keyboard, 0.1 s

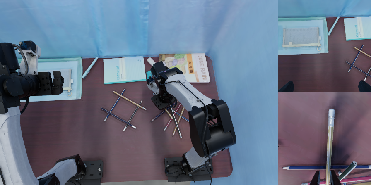R 120 829 252, 4 99 -11, 83 3 56, 18. L -289 553 248, 0 87 50, 100 -1 3, 95. Camera 867, 1 93 36, 100 -1 0

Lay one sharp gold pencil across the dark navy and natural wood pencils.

-
